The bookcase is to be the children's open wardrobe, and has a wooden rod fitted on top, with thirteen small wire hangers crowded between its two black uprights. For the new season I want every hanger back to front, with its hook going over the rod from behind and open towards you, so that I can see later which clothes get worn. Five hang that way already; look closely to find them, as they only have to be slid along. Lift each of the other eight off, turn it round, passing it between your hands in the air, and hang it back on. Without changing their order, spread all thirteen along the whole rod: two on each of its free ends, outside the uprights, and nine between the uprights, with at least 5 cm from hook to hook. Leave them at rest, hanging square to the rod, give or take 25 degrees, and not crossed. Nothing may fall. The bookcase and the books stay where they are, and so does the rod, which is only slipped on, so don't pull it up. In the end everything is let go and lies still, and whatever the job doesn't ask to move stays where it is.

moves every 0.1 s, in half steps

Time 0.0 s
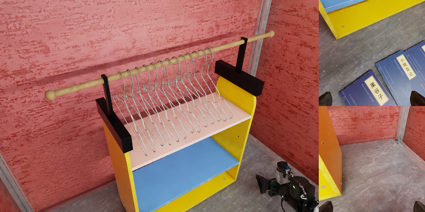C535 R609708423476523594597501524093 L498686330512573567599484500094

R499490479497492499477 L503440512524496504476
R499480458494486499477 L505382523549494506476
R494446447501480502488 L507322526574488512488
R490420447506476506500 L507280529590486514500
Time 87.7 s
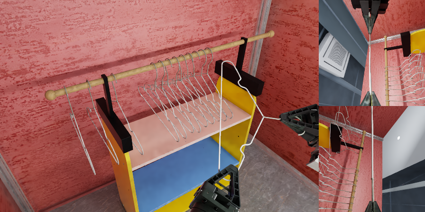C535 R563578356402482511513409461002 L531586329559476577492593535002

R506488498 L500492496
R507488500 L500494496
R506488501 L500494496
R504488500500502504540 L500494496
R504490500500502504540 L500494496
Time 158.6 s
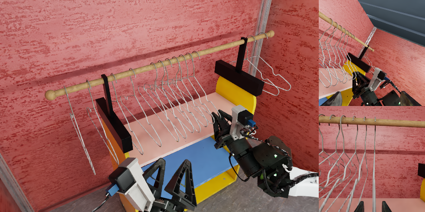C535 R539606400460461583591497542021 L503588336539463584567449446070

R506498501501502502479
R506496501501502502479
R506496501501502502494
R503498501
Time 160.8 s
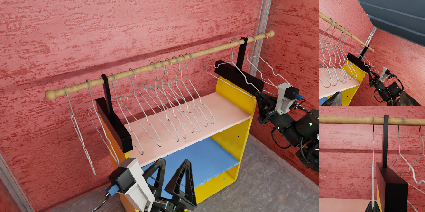C535 R579606425455462581588496547002 L503588336539463584567449446070

R511494488
R511494488
R512494490
R512494490
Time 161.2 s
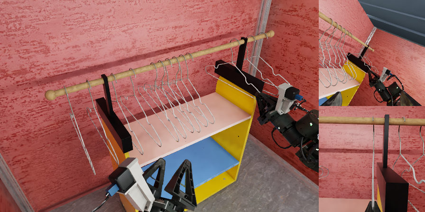C535 R579606424455462581588497548002 L503588336539463584567449446070

R512494490
R510494493
R507492496
R505492497
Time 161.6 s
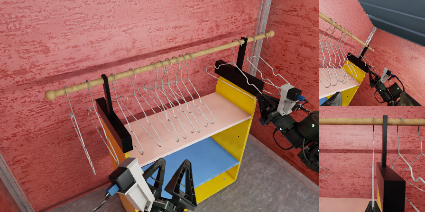C535 R580606423455462581588498548002 L503588336539463584567449446070

R503492498
R503494498
R503496501
hold
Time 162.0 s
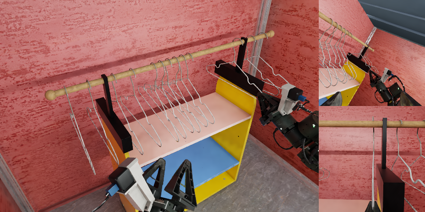C535 R580605423455461580588498548002 L503588336539463584567449446070

hold
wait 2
R500500500500500500529
R500500500500500500529
R500500500500500500519
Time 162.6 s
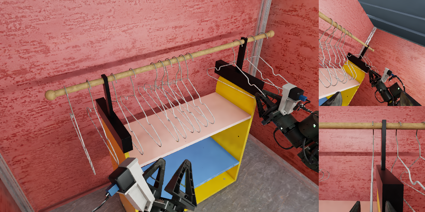C535 R580604423456460580588498548029 L503588336539463584567449446070

R498504501
R499506503
R499506503
R515516469498502497500
